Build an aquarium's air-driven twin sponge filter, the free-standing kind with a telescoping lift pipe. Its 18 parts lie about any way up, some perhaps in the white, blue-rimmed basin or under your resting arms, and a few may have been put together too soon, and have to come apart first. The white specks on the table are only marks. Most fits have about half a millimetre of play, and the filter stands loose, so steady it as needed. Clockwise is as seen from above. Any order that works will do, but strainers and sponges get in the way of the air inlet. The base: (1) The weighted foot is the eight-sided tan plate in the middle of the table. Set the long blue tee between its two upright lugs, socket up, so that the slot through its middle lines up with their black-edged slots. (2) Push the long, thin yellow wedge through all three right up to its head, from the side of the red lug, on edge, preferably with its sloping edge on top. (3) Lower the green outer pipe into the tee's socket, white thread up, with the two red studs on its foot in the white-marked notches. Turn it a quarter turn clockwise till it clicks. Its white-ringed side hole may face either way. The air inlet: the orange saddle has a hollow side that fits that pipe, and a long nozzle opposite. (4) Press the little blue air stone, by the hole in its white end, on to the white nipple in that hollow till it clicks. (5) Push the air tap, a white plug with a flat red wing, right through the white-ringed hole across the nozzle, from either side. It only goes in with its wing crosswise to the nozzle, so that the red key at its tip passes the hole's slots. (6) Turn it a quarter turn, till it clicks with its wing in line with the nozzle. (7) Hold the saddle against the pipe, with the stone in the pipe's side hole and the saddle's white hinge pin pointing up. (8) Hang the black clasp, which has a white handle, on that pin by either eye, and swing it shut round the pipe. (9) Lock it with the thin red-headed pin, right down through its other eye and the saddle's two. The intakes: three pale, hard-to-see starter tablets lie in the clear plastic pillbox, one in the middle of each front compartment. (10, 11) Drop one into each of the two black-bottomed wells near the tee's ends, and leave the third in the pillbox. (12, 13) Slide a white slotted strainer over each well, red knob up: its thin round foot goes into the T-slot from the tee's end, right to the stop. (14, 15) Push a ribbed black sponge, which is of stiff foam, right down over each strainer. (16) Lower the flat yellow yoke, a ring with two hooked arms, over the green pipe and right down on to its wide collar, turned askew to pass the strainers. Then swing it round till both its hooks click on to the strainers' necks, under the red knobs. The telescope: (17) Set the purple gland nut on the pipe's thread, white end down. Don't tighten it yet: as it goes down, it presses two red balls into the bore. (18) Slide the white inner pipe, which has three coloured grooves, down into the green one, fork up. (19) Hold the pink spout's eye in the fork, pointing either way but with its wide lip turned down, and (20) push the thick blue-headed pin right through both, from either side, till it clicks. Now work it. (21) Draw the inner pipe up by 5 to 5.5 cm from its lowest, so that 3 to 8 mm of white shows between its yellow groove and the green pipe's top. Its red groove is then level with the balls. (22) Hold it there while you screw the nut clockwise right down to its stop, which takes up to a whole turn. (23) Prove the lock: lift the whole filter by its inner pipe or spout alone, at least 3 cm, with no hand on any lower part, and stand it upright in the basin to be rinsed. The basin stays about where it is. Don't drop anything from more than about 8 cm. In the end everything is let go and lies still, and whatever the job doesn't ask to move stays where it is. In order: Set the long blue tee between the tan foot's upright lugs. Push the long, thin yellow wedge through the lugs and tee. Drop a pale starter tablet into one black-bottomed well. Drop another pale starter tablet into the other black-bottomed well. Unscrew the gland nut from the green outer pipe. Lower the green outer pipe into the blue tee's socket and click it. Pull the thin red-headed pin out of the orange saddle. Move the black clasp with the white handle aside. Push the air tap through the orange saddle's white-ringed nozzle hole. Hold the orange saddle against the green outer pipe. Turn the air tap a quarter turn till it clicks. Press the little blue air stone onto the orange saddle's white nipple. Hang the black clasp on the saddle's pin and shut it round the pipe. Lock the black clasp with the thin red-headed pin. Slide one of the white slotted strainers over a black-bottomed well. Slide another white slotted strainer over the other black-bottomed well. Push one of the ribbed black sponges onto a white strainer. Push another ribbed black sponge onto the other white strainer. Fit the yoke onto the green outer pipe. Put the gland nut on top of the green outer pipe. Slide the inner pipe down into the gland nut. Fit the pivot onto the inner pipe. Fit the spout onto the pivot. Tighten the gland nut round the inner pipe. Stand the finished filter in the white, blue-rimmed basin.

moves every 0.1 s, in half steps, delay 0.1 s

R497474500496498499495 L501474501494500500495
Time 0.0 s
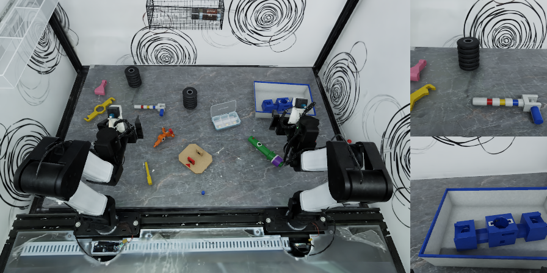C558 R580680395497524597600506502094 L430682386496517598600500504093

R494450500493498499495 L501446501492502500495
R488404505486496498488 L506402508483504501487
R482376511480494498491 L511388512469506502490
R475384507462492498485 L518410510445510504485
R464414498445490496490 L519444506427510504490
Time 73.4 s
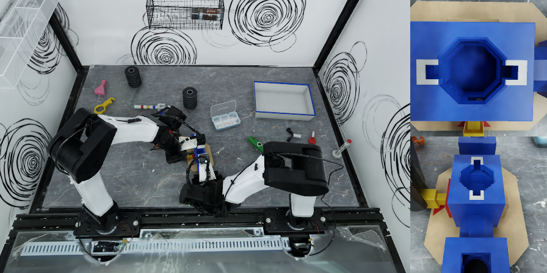C558 R503707345482554582598500522038 L486710359538592508521499402012

L519498506
L519498506503502494490
L519498506503502494490
L519498506503502494490
L517498505503502494490
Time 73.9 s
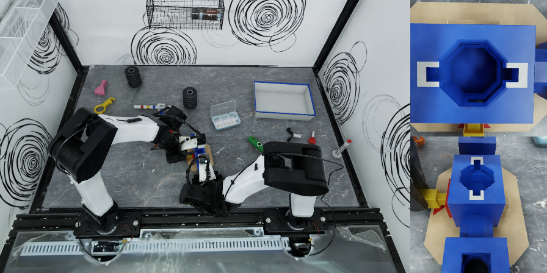C558 R503707345482554582598500522038 L486710359538592507521499402012

L517498505503502494490
L517498505503502494490
L517498505503502494490
L517498505503502494490
L517498505503502494490
L517498505503502494490
L517498505503502494490
L517498505503502494490
L516498506503502494490
R488498495499498504490 L522494506504502493490
R478496488497494506490 L527488506504504490490
R471494487496492510490 L529486507505504488490
R465492485495492512490 L532482510506506487490
R461490487494492513490 L536478511506506484490
R455490484492490515490 L542476513508506483490
R457490485494490516490 L540476512508506483490
R457488485495490514490 L540476512508506483490
R467490489495494512490 L532482510506506487490
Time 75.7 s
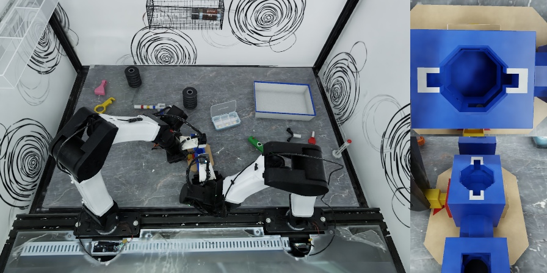C558 R503707346482554582598499522038 L487709359538592507522499402012

R474494493496496510490 L522486509505504488490
R480494495498498509490 L516488506505502491490
R484496497498498509490 L512492505504502493490
R484496497496498507490 L512492505503502494490
R490498499497500506490 L507494504
R494500500499500504490 L503496503501500496490
R500500500499500501490 L500498500501500499490
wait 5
R500500500499502501519 L500500500501500499515
R500500500499500501519 L500500500501500499515
R500500500501502501514 L499500501500500500512
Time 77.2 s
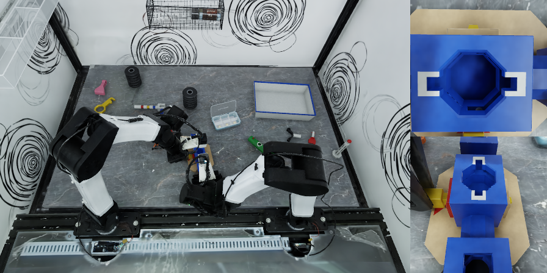C558 R503707345481555581597500523055 L490709359542591506519497402025

R504498501 L482506505502496507500
R507498501 L475508507502494510500
R509498502 L475508504501496511500
R519492488502502491500 L466494496496496513500
R530486476505502486500 L456478490494496513500
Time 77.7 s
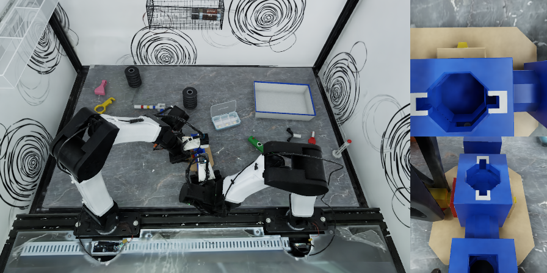C558 R503708345481555581597500522056 L489709358541591505519497402025

R534472456503502484500 L454450491496496510500
R531454442504500490500 L460424494500498506500
R518444449493504493508 L453418504506482503509
R513448461481506491508 L447422511510466501509
R507458490467510486514 L431438511507452501511
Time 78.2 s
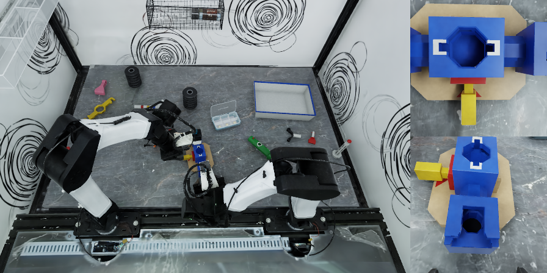C558 R506703336485558580597492524063 L481697358540591510526499403034

R503468505455510481510 L422452506504444501507
R501474525449510479514 L416466500499440501509
R496474531445504478509 L416468500500440500506
R493478529442498478513 L418466502501440499508
R490482529441494479508 L418464504503440497505
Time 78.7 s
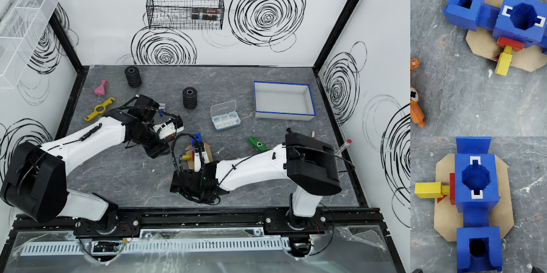C558 R502696344495578562598493516085 L466688359536590527557502418047

R489490533441492482509 L418464504503440494500
R490498532444492485505 L421468504503442494500
R495500514456490490500 L442480502500456497500
R495500506463490494500 L452484500500464497500
R496500502466490496500 L456486501500470497500
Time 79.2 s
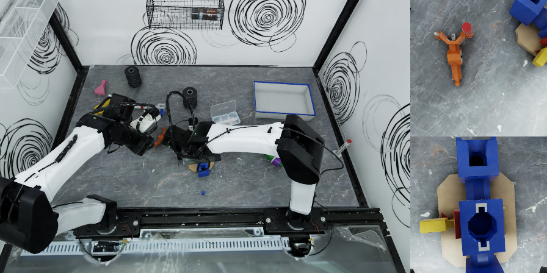C558 R499694354501592539598493516093 L454682360529587539579501438050

R489498506469492499500 L455484502501470499500
R490496508473494500500 L460484502503474500500
R493496505479494500500 L469486502503478500500
R497496495484494499500 L476490503501484499500
R496498496483494501500 L485494502500488500500
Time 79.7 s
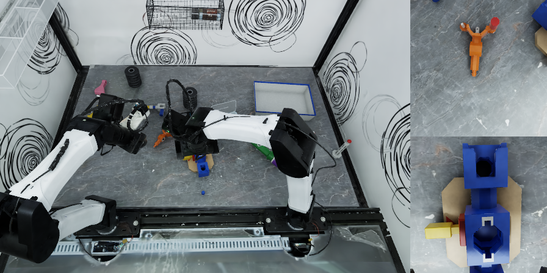C558 R497693358499596528598495518093 L447679360525586544586500450050

R494498500482496502500 L490498502500492500500
R492498506480498504500 L495496503501494501500
R493500507480498504500 L495496503
R493500502482496502500 L495496503
R494498495485496502500 L495496503
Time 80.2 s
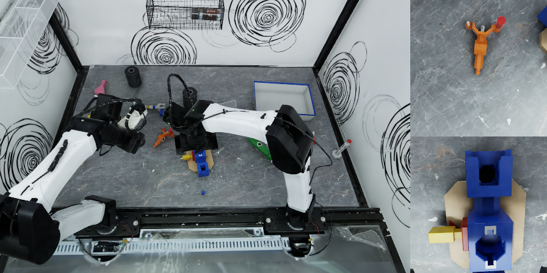C558 R497694360498598520598499518093 L447679360524586544588500452050

R495498490490496502500 L497496503
R497498489492496500500
R498496490493496502500
R497496492494496500500
R497496492494496500500
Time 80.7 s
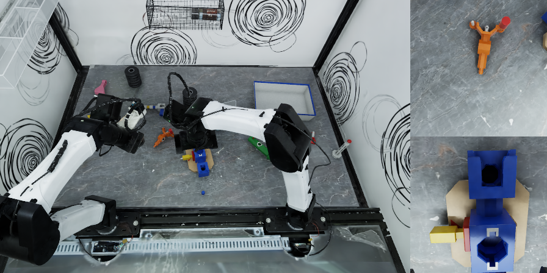C558 R496694360497598517598499519093 L446679360523586545588501453050

R497496495
R498498496
hold
hold
hold
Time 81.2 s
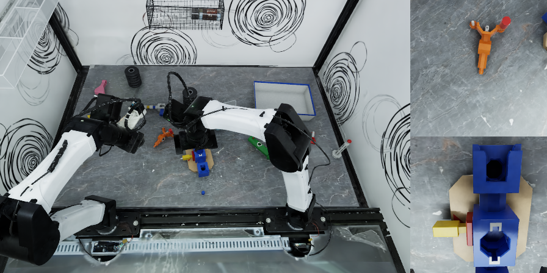C558 R496693359497599515598500520093 L446679360523586545588501453050

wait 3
R499512504
R499524507
R499542510
R502552510
R506554508
R503544505
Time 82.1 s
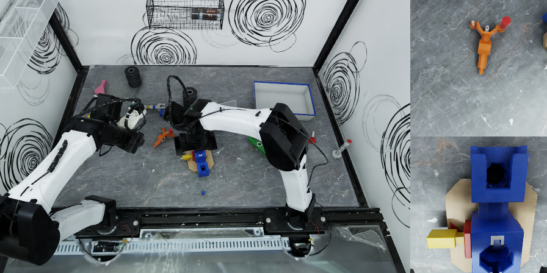C558 R496698360498599514598499520093 L446679360523586545588501453050

R500534506
R497528503
R500526500
R500524497500498500500
R500520494
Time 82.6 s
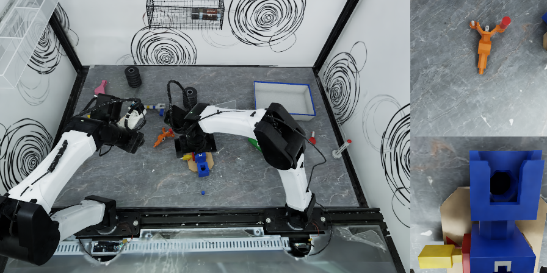C558 R496703361497599515598500520093 L446679360523586545588501453050

R498516493
R498514493
R501516493
R501518496
R501520496
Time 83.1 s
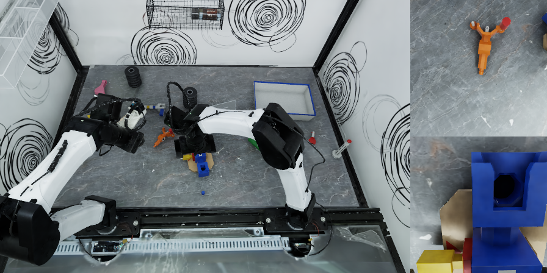C558 R495704361497599515598500520093 L446679360523586545588501453050

R503522494
R504520493
R504518493
R503514494
R503514494
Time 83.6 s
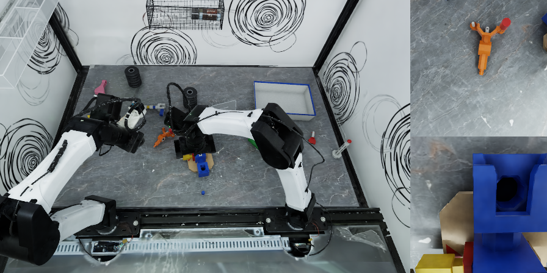C558 R495705361497599515598500520093 L446679360523586545588501453050

R503514494
R503514494
R503512494
R503506494
R503504494
hold
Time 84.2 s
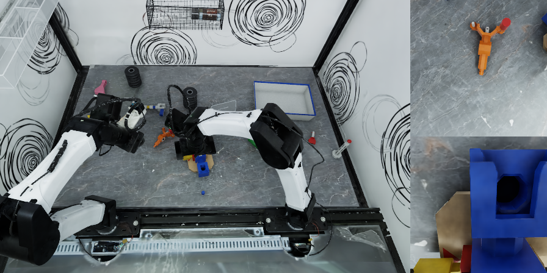C558 R496707361497599515598500520093 L446679360523586545588501453050

hold
hold
hold
R501498501500500500475
R501498501500500500475
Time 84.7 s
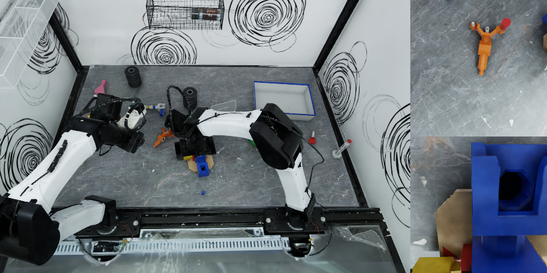C558 R496707360498599515598499521088 L446679360523586545588501453050

R497498500501500501486
R497498500500500503486
R497498500500500503486
hold
R497498500
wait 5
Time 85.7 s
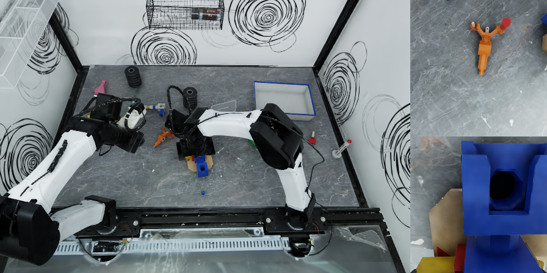C558 R496707360498599515598499521083 L446679360523586545588501453050

hold
R499498501500500500514
R499498501500500500512
R499498501500500500510
R501496501
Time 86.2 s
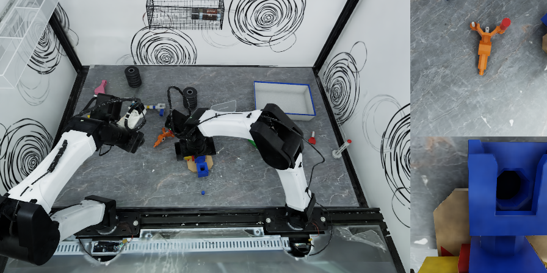C558 R495707360496599515598501521093 L446679360523586545588501453050

R504496501
R504496501
R513482501500500494500
R520466499498502493500
R517440502500502494500
R512416505
